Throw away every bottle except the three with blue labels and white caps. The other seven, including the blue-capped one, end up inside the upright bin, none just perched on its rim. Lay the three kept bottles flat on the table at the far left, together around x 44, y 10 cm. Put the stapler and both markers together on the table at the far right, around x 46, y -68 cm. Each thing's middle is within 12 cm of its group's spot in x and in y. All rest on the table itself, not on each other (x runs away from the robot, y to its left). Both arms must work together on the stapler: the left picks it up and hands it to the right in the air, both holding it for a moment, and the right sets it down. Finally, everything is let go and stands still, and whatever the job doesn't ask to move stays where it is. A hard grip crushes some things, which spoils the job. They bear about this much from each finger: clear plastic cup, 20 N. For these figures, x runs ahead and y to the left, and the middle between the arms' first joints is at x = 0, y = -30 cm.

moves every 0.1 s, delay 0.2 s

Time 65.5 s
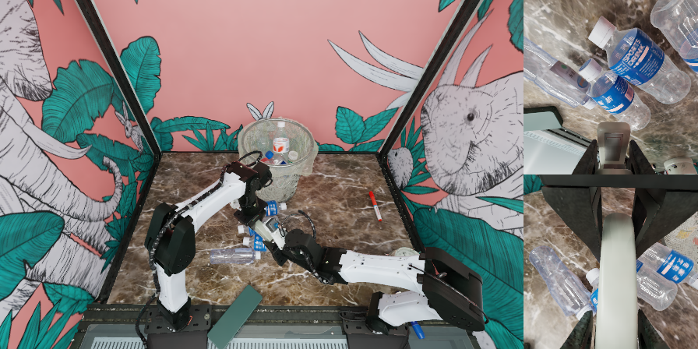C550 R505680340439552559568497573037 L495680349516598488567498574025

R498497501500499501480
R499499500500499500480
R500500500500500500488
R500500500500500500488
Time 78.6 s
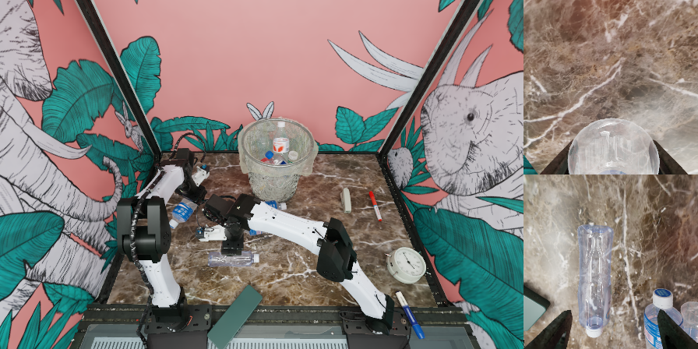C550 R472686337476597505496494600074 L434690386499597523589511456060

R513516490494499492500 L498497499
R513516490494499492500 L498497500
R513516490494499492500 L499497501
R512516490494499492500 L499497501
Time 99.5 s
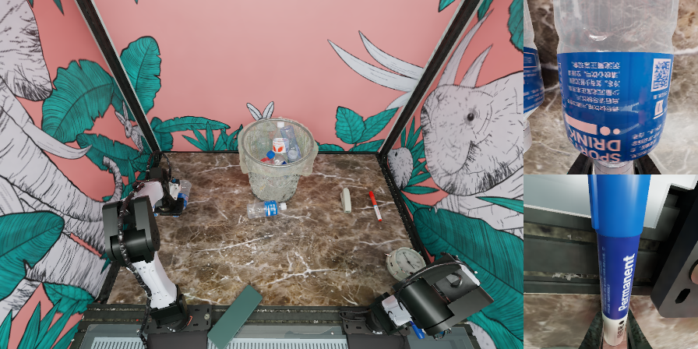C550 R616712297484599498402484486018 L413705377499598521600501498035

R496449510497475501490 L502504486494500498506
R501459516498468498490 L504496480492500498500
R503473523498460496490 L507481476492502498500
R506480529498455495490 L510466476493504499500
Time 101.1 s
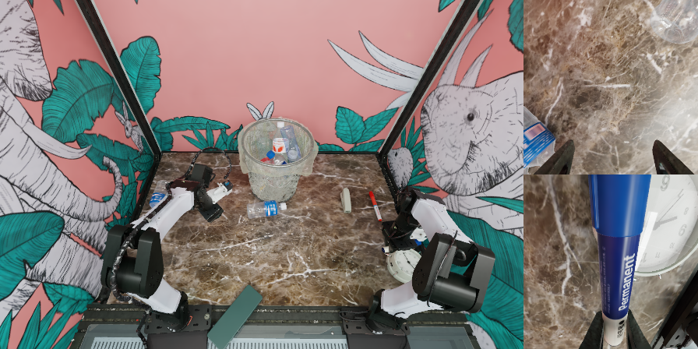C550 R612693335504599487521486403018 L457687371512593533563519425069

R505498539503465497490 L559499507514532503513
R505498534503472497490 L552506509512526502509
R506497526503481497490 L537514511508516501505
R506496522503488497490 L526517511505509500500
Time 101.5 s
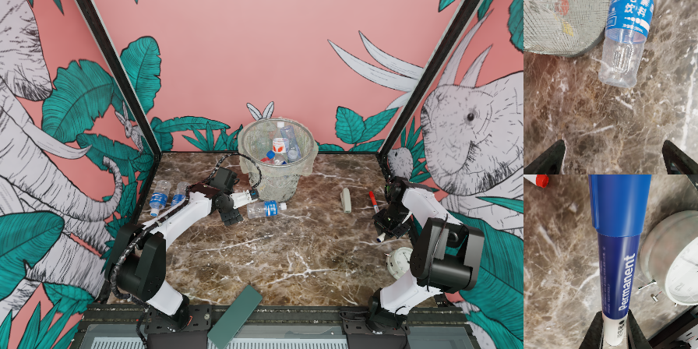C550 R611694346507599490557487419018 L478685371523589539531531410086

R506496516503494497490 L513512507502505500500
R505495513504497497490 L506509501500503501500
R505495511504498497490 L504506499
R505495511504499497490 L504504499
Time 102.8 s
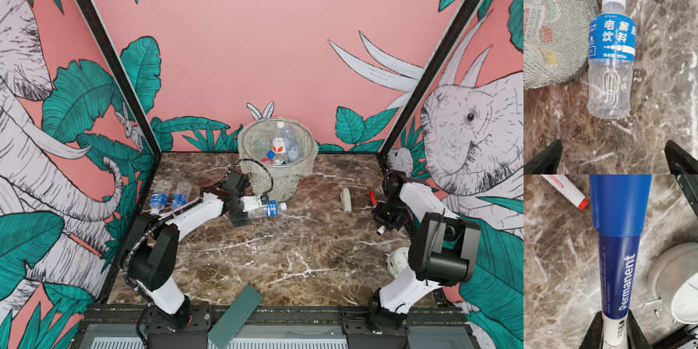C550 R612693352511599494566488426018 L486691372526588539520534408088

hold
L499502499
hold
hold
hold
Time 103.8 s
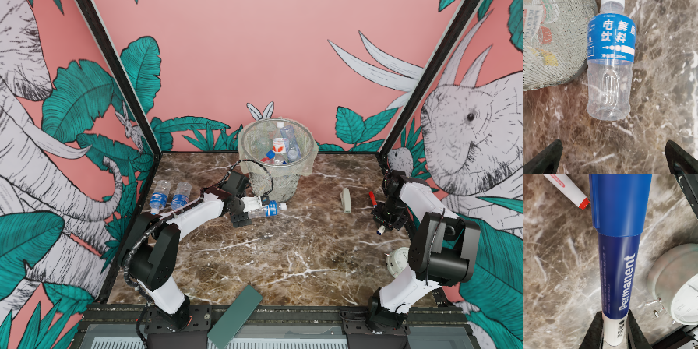C550 R612694352511599494568488428018 L486692373526589538518534408088

R500504545499454499490 L517525530505499496500
R499506547499451499490 L516524528505499496500
R499506543499456499490 L512515521504499496500
R498506538499462499490 L509509517503499497500
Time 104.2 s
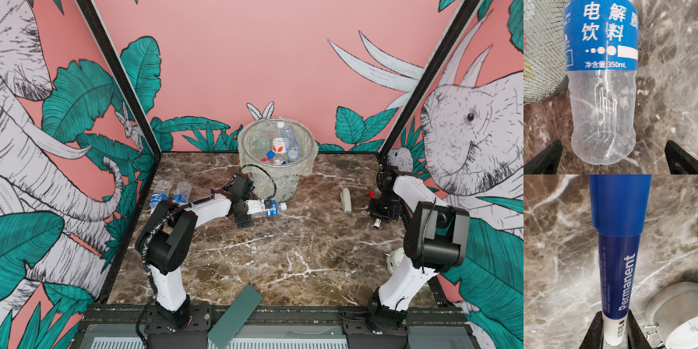C550 R612696363512599495589487457018 L489704377526589536514534407088

R500510533501471499490 L507500512502499497500
R500515530502478498490 L504498507500499498500
R501526525504488499490 L502499505499499499484
R501533522506495499490 L502499504499499499484
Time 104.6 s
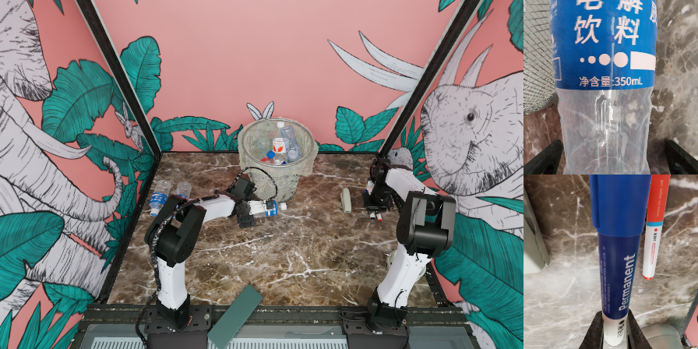C550 R611700374513599498599487491018 L491709380527588538515535407088

R501530513504499500490 L502498504499499499471
R499526502501500500490 L502496504500499499479
R498516498499500501490 L502496504500499499489
R498508496498500501490 L502496504500499499492
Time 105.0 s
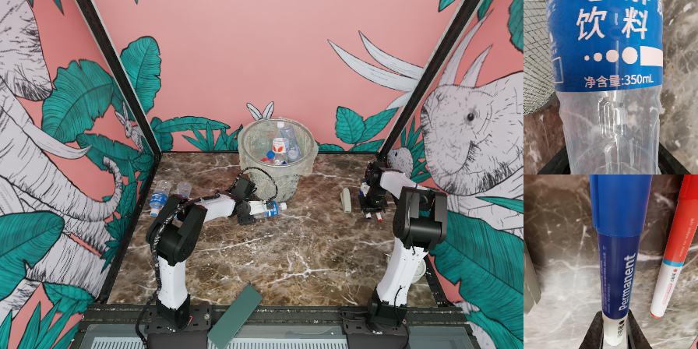C550 R612709378514599501599486498018 L491710380527589537515534407062

R498504497498500501514 L497488497498498499485
R498504497499500501507 L492481489496498500485
R498504497499500501516 L482467477494494500485
R498504497499500501508 L473453467493490500490
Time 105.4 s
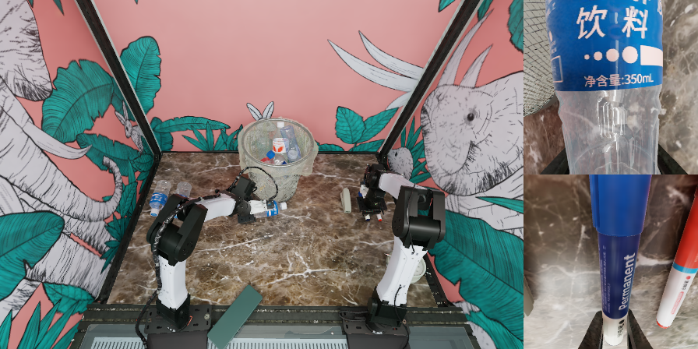C550 R611711378514599501599486498023 L491709380527589536515533407060

R496496493497500501506 L460449461494480498490
R495487490495501501500 L446458457493472496490
R492471485494501501500 L436480457491465496490
R491455485494501501500 L435493463490461495490
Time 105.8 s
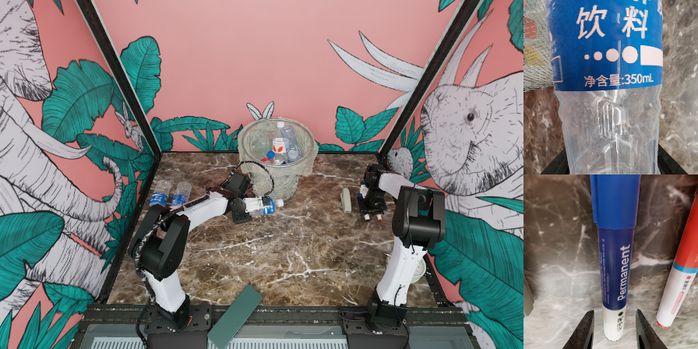C550 R611711377513599500599487498035 L484696373525590536524530408060

R492445486498501501511 L446500474492465496490
R493440485501501500510 L457500483494470496490
R493442479503501500515 L470500490497479497490
R493448475502501500510 L477500492498485498490
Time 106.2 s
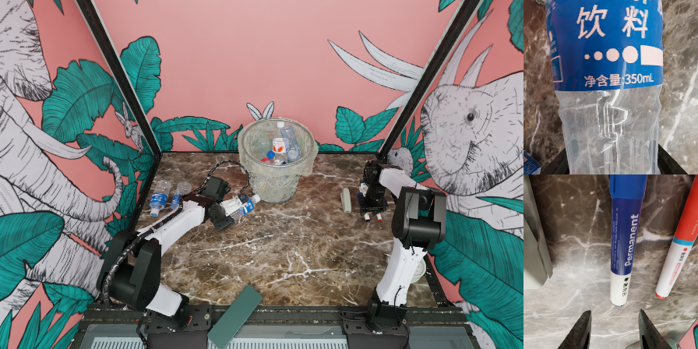C550 R609703374512599494599487500042 L466692364517592536556521420060

R494458477502501500511 L486500493500492499490
R495467479501501500506 L491499494500496500490
R497479486502501500500 L494499494
R498487492 L495498495
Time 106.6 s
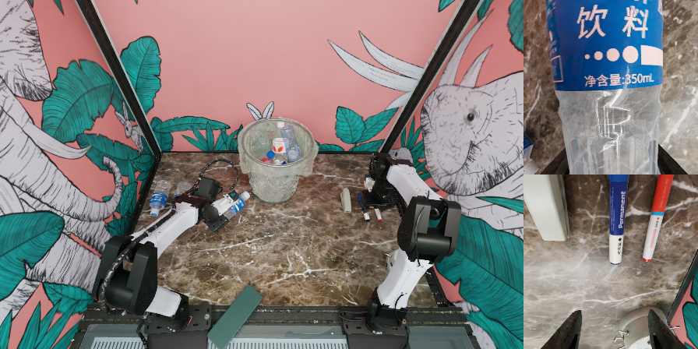C550 R608689370513599498599487500058 L460692363514592536567518428060

R498492495 L495498495
R499493496 L495498495
R499493496 L495499496
R499493496 L496500497
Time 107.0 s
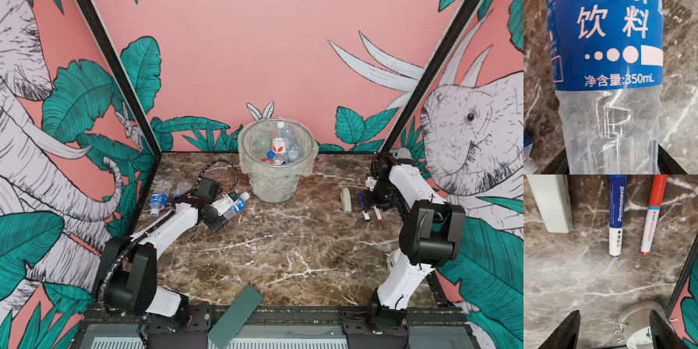C550 R607687369513599498599487500060 L460692363513592536567518428060

R499493496 L498501498
R498493496
R499493496
R499493497
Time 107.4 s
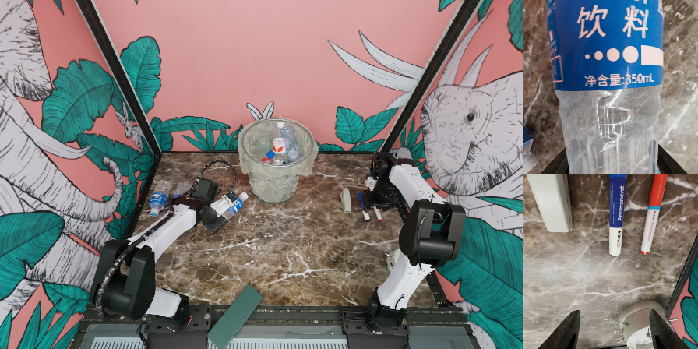C550 R607687368513599498599487500060 L459692362513592537568519429060

R499495498
R499498499
hold
hold
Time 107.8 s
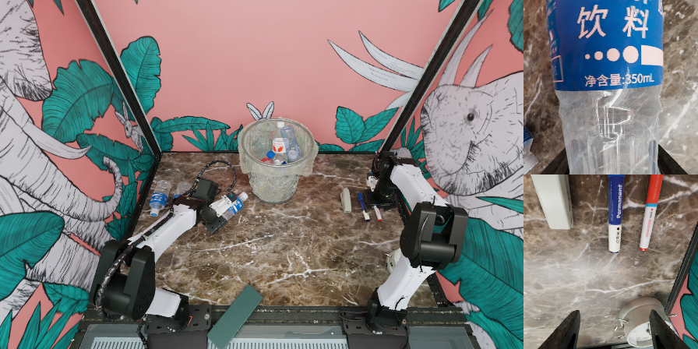C550 R607685368513599499599487499060 L459692362513592536568519429060

hold
L495501503500494498490
L489501507499487497490
L478502513497474494490
L470503519496465491490
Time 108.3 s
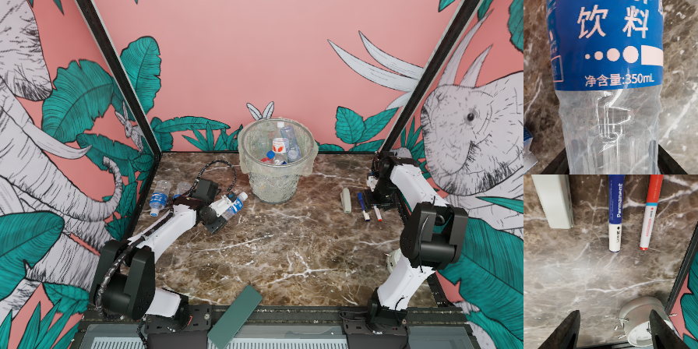C550 R607685368513599499599487499060 L458692362512592536570518431060

L463505526496458489490
L460505531496455489490
L464504530497460490490
L468504528498465491490
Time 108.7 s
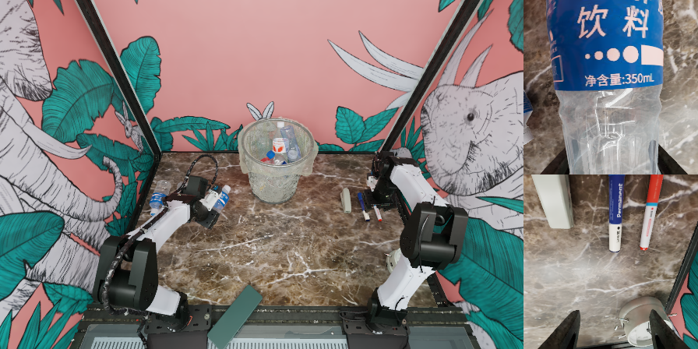C550 R607685368513599499599487499060 L448693366507593535590509458060

L475508525500474493490
L480514525502480495490
L488523525505489498490
L493530526507495499490
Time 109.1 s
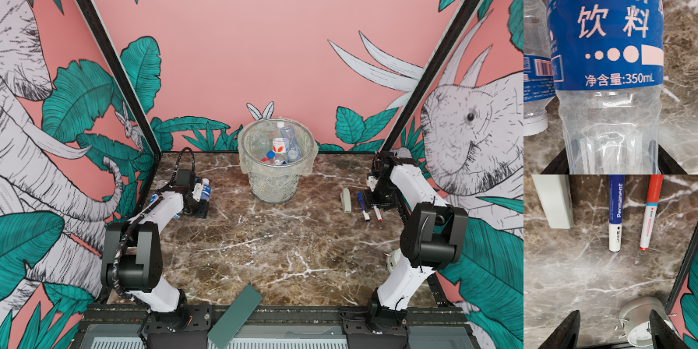C550 R607685368513599499599487499060 L438696373502594534600501492060

L496531517505499500490
L497530507500500501490
L498518503
L499511501499500500490
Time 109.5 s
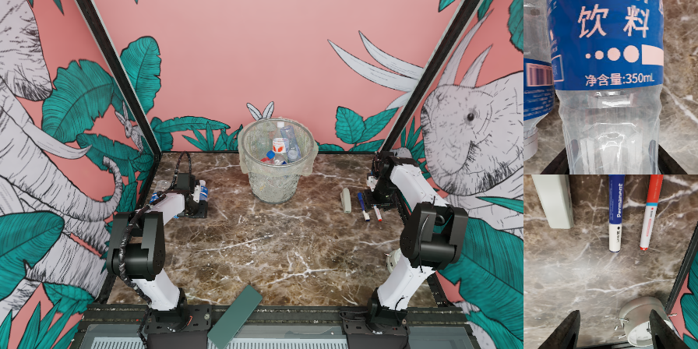C550 R607685368513599499599487499060 L436704376501593535600499498060

L499507501499500500514
L499506501499500500510
L499506502499500500507
L499506502
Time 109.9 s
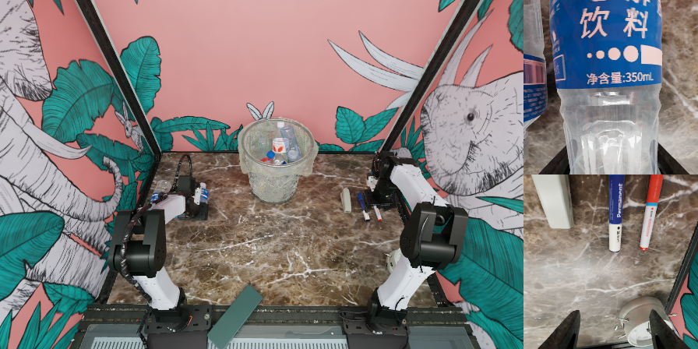C550 R607685368513599499599487499060 L436707376501594535600499498066

L499506501
L499506502
L499506502
L499504501499501500511
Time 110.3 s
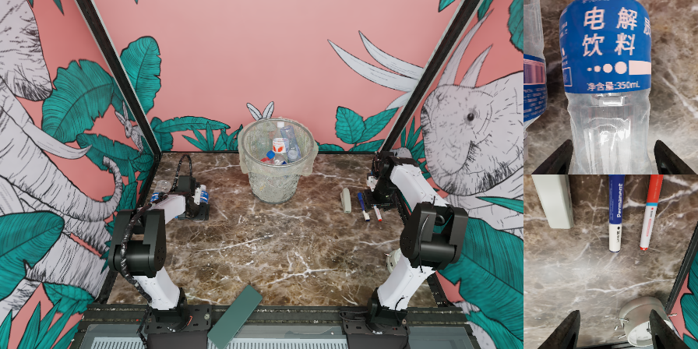C550 R607685368513599499599487499060 L435707376501594535600499498069

L499501502500501501511
L500499502501501501506
L500498502
L500499501
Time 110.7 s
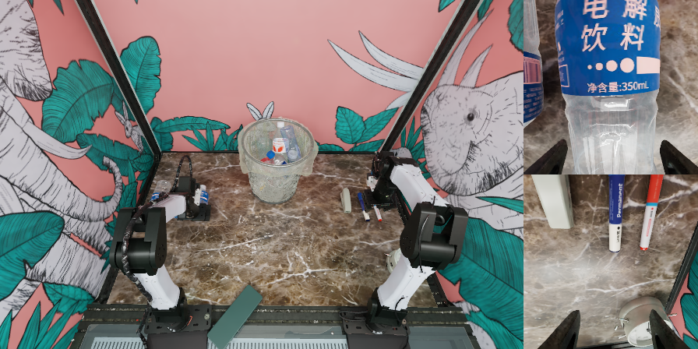C550 R607685368513599499599487499060 L435709376501594534600499499080

L500499501
L500491492498501500500
L501483483495501500500
L501466471494500500500
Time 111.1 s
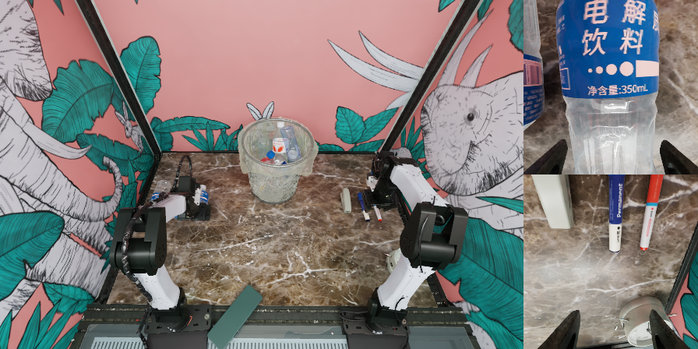C550 R607685368513599499599487499060 L435708376501594534600500499080

L501448464494500500500
L501443463497500500486
L501448461498500500486
L501464464498500500486
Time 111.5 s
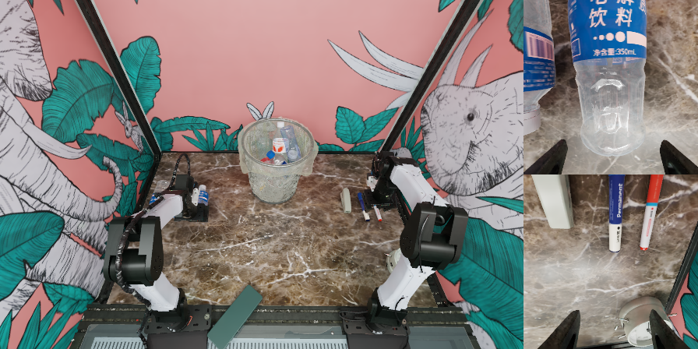C550 R607685368513599499599487499060 L435699370501595531600500498077

L500474469498500500493
L500484482500500500500
L500490492501500500500
L500495496
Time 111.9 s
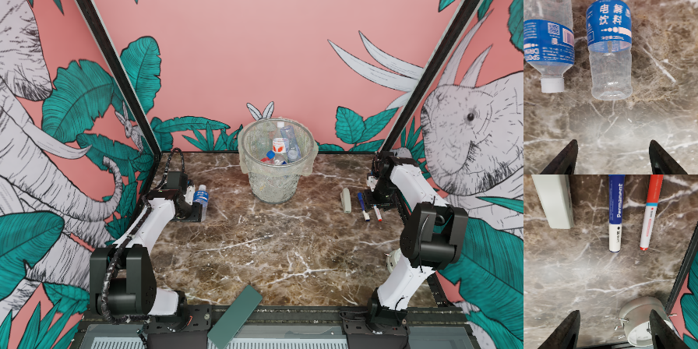C550 R607685368513599499599487499060 L435687363501594534600500498060

L500497496
L500497496
L500497496
L500497496
L500497496
L500497496
L500498497
L500499497
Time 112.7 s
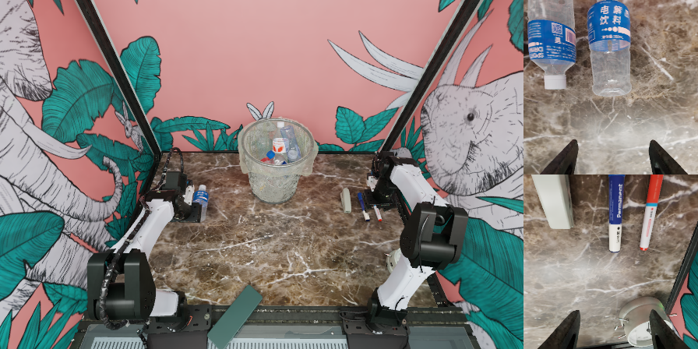C550 R607685368513599499599487499060 L435685362501594534600500498060

L500501498
hold
hold
hold
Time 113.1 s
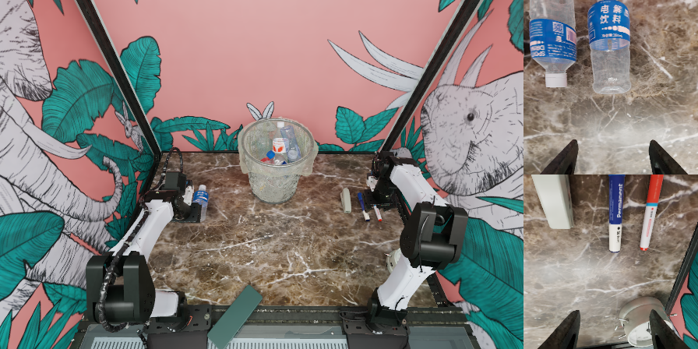C550 R607685368513599499599487499060 L435685361501594534600500498060

hold
hold
hold
hold
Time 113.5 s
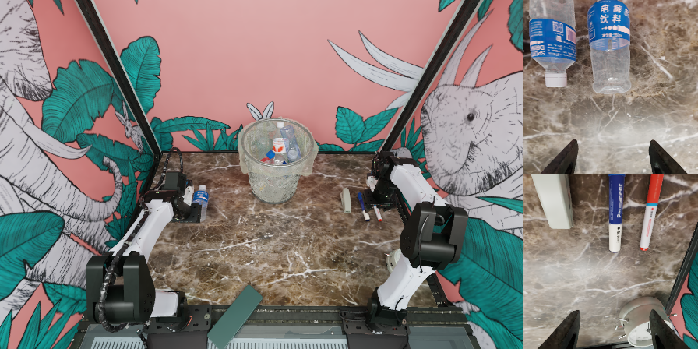C550 R607685368513599499599487499060 L435685361501594534600500498060

hold
hold
hold
hold
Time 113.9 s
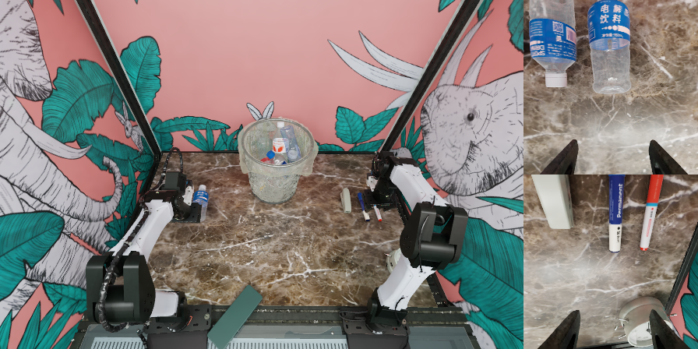C550 R607685368513599499599487499060 L435685361501594534600500498060

hold
hold
hold
hold
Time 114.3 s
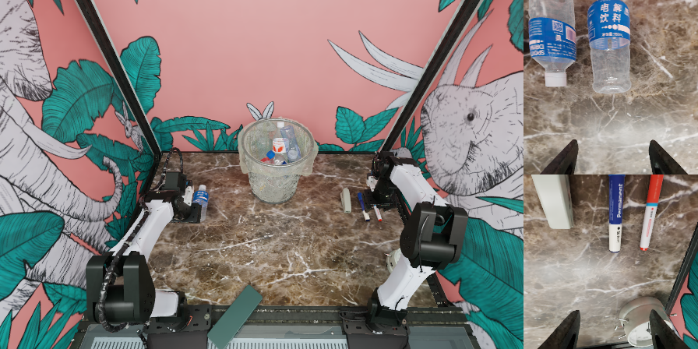C550 R607685368513599499599487499060 L435685361501594534600500498060

done
